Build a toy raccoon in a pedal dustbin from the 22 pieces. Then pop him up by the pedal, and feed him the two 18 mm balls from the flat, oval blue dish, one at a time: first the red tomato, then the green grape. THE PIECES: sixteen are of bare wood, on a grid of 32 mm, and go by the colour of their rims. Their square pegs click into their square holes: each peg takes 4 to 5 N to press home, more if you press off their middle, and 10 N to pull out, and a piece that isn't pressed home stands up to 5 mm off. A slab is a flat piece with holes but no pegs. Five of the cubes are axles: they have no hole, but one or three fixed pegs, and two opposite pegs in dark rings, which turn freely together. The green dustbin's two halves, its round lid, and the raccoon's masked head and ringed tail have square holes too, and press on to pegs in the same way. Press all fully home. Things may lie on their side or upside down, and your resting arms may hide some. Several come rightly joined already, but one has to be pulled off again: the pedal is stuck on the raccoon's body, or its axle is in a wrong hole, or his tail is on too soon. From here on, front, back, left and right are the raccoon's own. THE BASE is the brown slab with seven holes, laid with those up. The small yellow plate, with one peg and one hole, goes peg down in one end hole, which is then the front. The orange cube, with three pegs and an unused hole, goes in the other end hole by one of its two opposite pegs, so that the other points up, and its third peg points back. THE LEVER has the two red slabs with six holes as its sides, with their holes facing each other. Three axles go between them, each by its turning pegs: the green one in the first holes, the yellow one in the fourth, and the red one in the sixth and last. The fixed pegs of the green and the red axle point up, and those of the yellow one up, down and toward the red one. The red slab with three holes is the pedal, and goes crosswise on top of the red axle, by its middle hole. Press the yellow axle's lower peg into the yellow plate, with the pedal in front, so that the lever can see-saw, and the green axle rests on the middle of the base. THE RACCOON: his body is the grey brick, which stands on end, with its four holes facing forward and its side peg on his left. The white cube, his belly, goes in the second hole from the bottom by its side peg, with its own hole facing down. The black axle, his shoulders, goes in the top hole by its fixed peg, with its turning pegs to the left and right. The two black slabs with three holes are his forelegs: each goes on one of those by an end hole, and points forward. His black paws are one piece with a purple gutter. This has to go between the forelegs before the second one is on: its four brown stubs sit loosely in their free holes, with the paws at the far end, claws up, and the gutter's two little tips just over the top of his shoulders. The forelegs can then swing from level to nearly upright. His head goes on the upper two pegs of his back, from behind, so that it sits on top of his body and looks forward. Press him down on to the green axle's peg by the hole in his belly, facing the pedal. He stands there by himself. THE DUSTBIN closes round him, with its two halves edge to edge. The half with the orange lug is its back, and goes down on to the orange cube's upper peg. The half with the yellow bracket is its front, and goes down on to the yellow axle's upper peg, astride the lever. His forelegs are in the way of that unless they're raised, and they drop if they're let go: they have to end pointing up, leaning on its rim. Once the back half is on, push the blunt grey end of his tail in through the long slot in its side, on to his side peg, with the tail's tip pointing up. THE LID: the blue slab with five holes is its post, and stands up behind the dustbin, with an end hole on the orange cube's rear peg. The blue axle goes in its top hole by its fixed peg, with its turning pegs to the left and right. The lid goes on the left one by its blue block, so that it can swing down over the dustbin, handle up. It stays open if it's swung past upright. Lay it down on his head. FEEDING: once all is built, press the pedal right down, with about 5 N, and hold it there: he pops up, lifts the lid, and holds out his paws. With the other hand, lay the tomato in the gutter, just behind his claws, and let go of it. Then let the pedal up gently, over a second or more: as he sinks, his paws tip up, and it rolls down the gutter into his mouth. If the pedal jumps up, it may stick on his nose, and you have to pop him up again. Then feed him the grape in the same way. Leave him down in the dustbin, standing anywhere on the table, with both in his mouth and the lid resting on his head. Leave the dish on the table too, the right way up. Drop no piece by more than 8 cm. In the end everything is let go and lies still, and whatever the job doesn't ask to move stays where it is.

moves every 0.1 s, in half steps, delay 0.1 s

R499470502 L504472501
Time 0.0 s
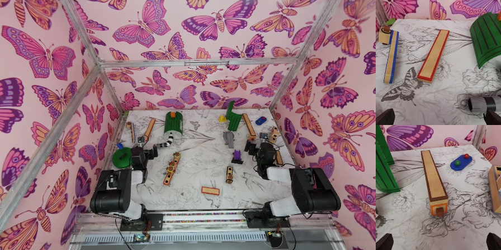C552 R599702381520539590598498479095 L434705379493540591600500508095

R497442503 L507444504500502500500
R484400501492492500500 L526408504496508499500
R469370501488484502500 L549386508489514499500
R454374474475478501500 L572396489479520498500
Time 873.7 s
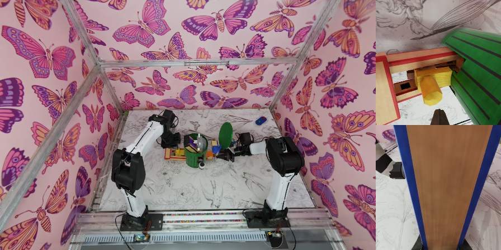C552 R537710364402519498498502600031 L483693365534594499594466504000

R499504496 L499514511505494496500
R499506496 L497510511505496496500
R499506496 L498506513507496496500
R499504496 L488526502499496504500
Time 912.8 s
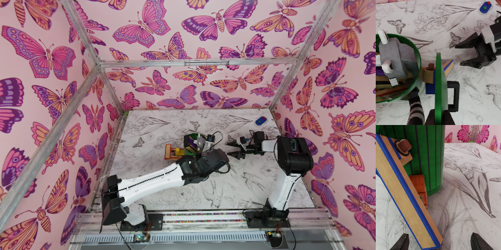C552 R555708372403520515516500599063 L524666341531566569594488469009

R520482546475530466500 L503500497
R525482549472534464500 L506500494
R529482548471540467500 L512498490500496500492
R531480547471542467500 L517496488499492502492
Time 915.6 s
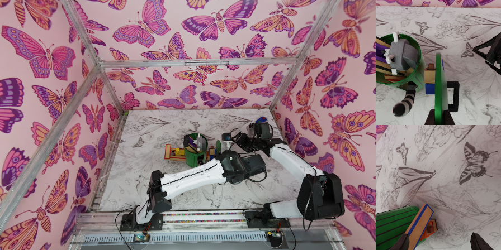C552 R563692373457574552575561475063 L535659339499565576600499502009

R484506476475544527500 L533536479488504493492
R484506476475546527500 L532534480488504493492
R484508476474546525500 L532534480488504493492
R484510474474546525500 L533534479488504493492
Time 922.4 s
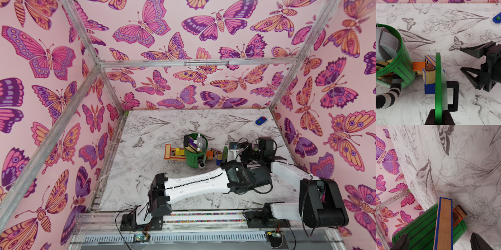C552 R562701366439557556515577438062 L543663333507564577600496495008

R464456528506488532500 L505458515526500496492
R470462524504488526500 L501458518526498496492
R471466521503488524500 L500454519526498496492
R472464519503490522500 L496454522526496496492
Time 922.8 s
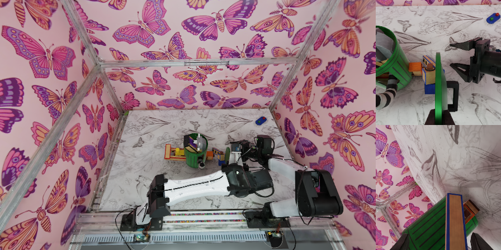C552 R557700369430549552506576435062 L545663331510561578599495491008

R474466518505490522500 L494456521526496496492
R474470516502490520500 L494456521526496496492
R476472516502488520500 L494456521524496497492
R477472515501488518500 L494456521524494495492
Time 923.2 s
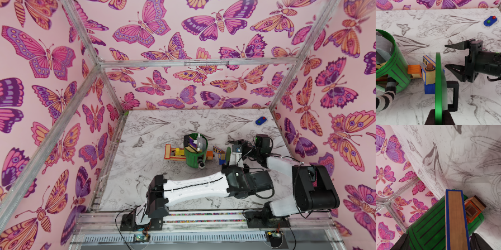C552 R555700370425545549501574433062 L545662331511559580599495490008

R479470515503490518500 L494456523522494495492
R483468512506492513500 L492458521520494496492
R486468510507494510500 L492460521520494498492
R490470509509494508500 L490460522520494498492
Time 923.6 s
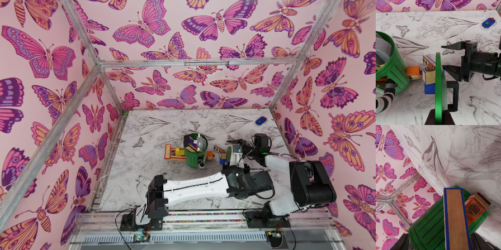C552 R553700371422543546499572431062 L546662331512558581599495489008

R492472509509494508500 L490460522520494496492
R492474509508494506500 L492460521520494496492
R494476508506494506500 L490460522520494496492
R494476508506494505500 L490460522520494496492
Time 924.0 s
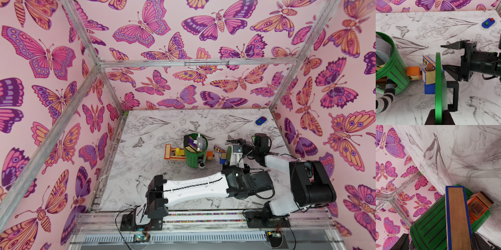C552 R552699371421541546498573431062 L546662331512558581599495489008

R494478508506494505500 L489462520520492496492
R494476508506496505500 L489462520518492497492
R494478508506496505500 L489462520518492497492
R494478508506496505500 L489462520518492497492
R494478508506494505500 L490460522518492497492
R496478507506494505500 L489460520518492497492
R494478508507494504500 L489462520518492497492
R496478507507496504500 L489462520518492497492
R496478507507496504500 L492462521518492497492
R496478507507496504500 L491462519518492497492
R496478507507496504500 L492460521518492497492
R496478507506496505500 L492460521518492497492
R496480507506496505500 L492460521518494497492
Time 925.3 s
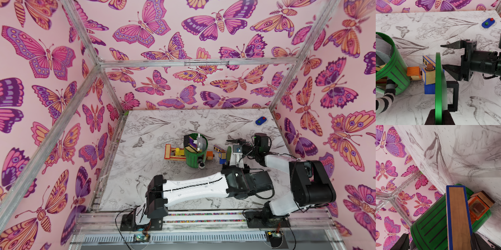C552 R552699371421541546498573432062 L545662331512558581599495489008

R497484505505496503500 L492460521520492496492
R497486505 L492462521520492496492
R499488504 L492462521520492496492
R499490504 L492462521518492497492
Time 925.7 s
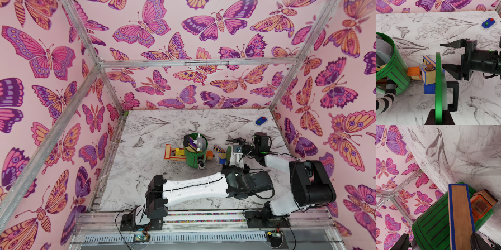C552 R552698372420539545498574432062 L545662331512557581599495489008

R499490504 L492462521518492497492
R499492502 L491462519518494497492
R499492504 L492462521518494497492
R499492504 L492462521518492497492
R499492504 L492462521518492497492
R499492502 L494462521518492497492
R499492502 L492462521518492497492
R499492502 L492462521518494497492
R501494502 L494462521518494497492
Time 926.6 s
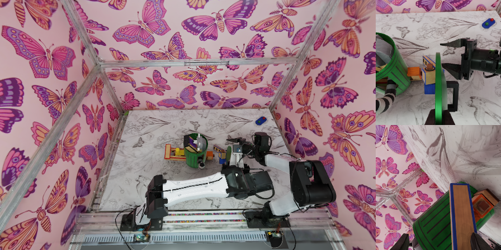C552 R552697372420539545498574433062 L545662331512557581599495489008

R501494502 L494462521518492497492
R501494502 L494462521518492497492
R501494502 L494462521518492497492
R501494502 L494462521518494497492
R501496502 L494464521518494497492
L493468519518494497492
L493468519515494495492
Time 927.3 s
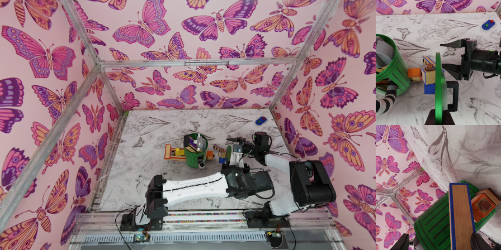C552 R551697372419538545498575433062 L545661332512557582599495489008

L493470519516494497492
L493470517516494497492
L493470517516494497492
L493470517514494498492
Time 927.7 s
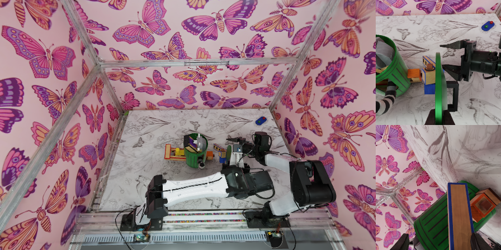C552 R551697372419538545498575434062 L545661332512556582599495489008

L493472517514494498492
L493472517514494498492
R496508495499500502500 L493470512511496496492
R491518492498500507500 L493470511509498495493
R488524489497500509500 L492468509508498493492
R487530483495500510500 L494468506506498494492
R487524483496498507500 L494470506506498494492
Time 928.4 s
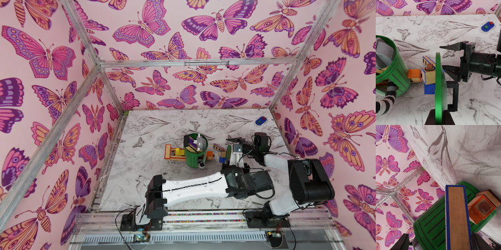C552 R551698372419537545497574433062 L545660332512556582599494489008

R484516488500498506500 L495474506507498496492
R483512493500500506500 L495476506507498496492
R483516493 L494476506507498496492
R484516495 L494476508507498496492
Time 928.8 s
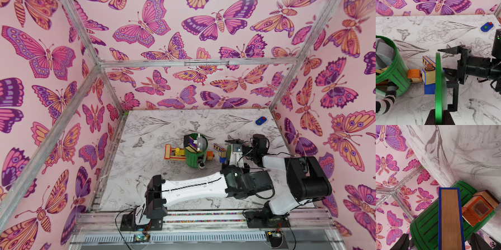C552 R549700372417535544495574433062 L545660332512556582599494489008

R483514499 L494476508507498496492
R487512498 L494476508507498496492
R491512499 L494476508507498496493
R498510499 L494476508507498496492
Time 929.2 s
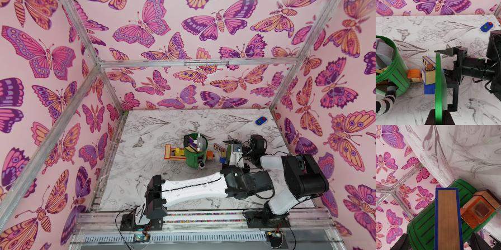C552 R547701371416534543495574432062 L545660332513556582599494489008

R499510498 L494478508507498496492
R499510498 L496482507505498496493
R499510496 L499490509
R499510496 L499496509
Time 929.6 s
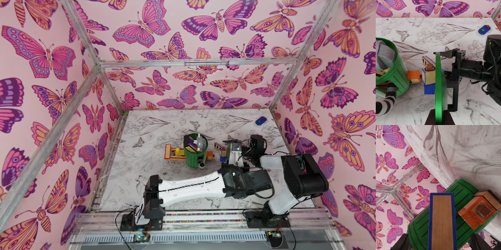C552 R547701372416533543495574433062 L544657331514555582599492489008

R499510496 L500496508
R501510496 L500496508
R501510496 L500496508
R501510496 L499496509
R501510496 L500496508
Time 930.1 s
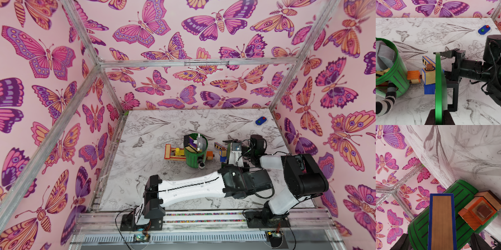C552 R547701372417534544495574433062 L544657331514555582599492489008

R501510496 L500496506
R500510494 L500498506
R500510494 L500496508
R499510496 L499496509
R499506498 L499498509
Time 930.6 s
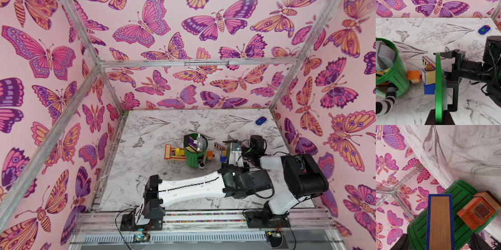C552 R547702372417534544494574433062 L544657331514555582599492489008

R499506498 L500498508
R499506496 L500496508
R499506496 L500498506
R499506496 L500498506
R501506498 L499498509
R501506496 L499498509
R501506498 L499496509
R501506498 L498498507
R499504498 L498498507
R499504498 L498498507
R494506500 L499498509
R487506504 L499498509
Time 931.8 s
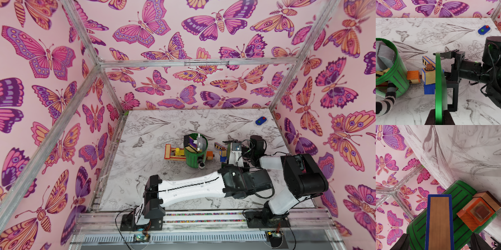C552 R546702371417534544494574433062 L545657331514555582599491489008

R483506505 L498498507
R482504510 L500498506
R489498512 L500498506
R490496516 L498498507
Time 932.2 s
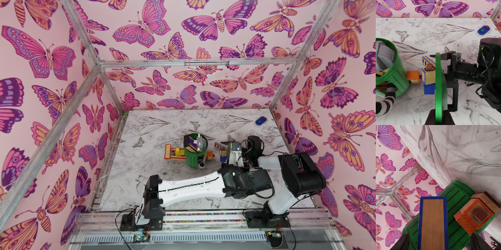C552 R544704371417535543495572431062 L545657332514555582599491489008

R489496518 L500498506
R489494518 L500498506
R487494519506502500500 L500498506
R486492521506502500500 L500498506
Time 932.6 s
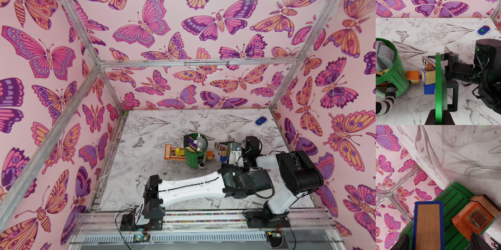C552 R542705371417536543495572430062 L545657332514555582599491489008

R489490520506502500500 L500498506
R493488519506502500500 L499498504
R499486517504504501500 L499498504
R498488515 L499498504
